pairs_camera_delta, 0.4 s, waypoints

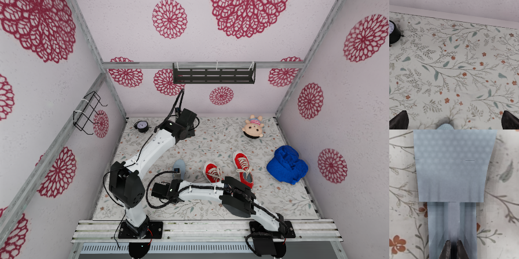R -86 323 864, -1 21 98, 100 -5 2, 7. L -77 4 845, -12 -6 99, 99 -12 11, 92. Camera 890, 0 -64 -77

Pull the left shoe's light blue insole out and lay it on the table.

R: position x=-1 y=-1 z=-1 rotation rx=-0.5 ry=-0.4 rz=+0.3 grip=+33 | L: position x=+0 y=+3 z=+2 rotation rx=-0.4 ry=-0.3 rz=+0.5 grip=+1
